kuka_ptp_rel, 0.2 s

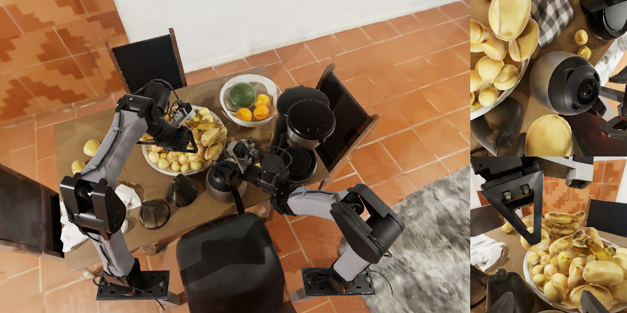R joints 40 97 43 49 -19 -1, 326 41 189, 51 85 -9, 86 -52 -2, 61. L joints -14 107 106 -77 30 4, 359 135 201, 4 -51 -86, -38 -81 46, 38. Camera -103 4 934, 51 -1 -86, -2 -100 0

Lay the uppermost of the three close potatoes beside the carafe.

R: PTP_REL {A1 0.49, A2 1.43, A3 0.58, A4 2.00, A5 0.03, A6 0.12}
R: GRIP(61.4)
L: PTP_REL {A1 -0.17, A2 0.36, A3 0.62, A4 -0.56, A5 0.79, A6 -0.21}
L: GRIP(0.0)
